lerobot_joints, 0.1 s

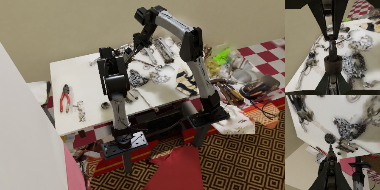R joints 23 129 136 -81 -26 79, 419 26 193, 6 50 -87, -78 -52 -36, 15. L joints -5 93 51 6 40 50, 408 86 140, 56 -69 -45, -82 -42 -38, 15. Camera -441 303 856, 62 -23 -75, -35 -94 0
{"right_j1.pos": 23.2, "right_j2.pos": 129.2, "right_j3.pos": 136.3, "right_j4.pos": -80.9, "right_j5.pos": -25.6, "right_j6.pos": 78.6, "right_grip.pos": 16, "left_j1.pos": -5.0, "left_j2.pos": 92.8, "left_j3.pos": 50.7, "left_j4.pos": 6.1, "left_j5.pos": 39.8, "left_j6.pos": 50.3, "left_grip.pos": 16}

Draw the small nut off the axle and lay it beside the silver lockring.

{"right_j1.pos": 22.2, "right_j2.pos": 134.6, "right_j3.pos": 140.9, "right_j4.pos": -80.2, "right_j5.pos": -17.5, "right_j6.pos": 66.7, "right_grip.pos": 0, "left_j1.pos": -5.0, "left_j2.pos": 92.8, "left_j3.pos": 50.8, "left_j4.pos": 6.1, "left_j5.pos": 39.7, "left_j6.pos": 50.3, "left_grip.pos": 0}
